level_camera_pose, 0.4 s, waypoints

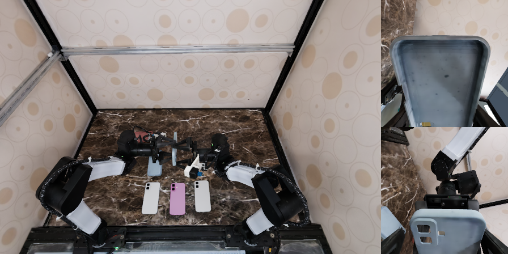R -61 653 390, -100 4 0, -4 -96 29, 94. L -74 656 421, 100 1 2, 1 -96 27, 74. Camera 885, 0 77 64, 100 0 0
R485663347400504500496404529094 L481664355600501502501404527074

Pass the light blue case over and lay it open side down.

R485664348400503500497404529062 L481664355600501502500404527062
